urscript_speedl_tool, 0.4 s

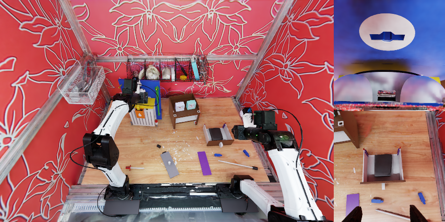R 368 594 384, -1 77 64, 100 0 1, 59. L -180 580 632, 5 63 77, 100 0 -7, 85. Camera 862, -1 75 66, 100 1 0

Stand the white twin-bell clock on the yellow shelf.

speedl(in_tool([0.000, 0.000, 0.000, 0.00, 0.00, 0.00]), a=5) # right
rq_move(93) # right
speedl(in_tool([0.001, 0.002, -0.009, 0.00, 0.03, -0.02]), a=5) # left
rq_move(0) # left
